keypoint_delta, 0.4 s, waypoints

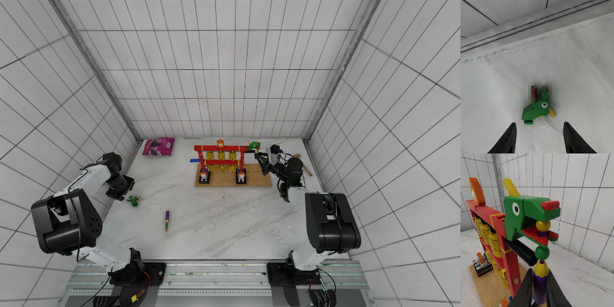R 125 588 483, -69 0 72, 72 1 69, 14. L -506 719 351, -20 98 6, 27 0 96, 51. Camera 794, -1 77 64, 100 1 0

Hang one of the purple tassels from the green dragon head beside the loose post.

R499504499512501511492501492 L500500500501500504499500495
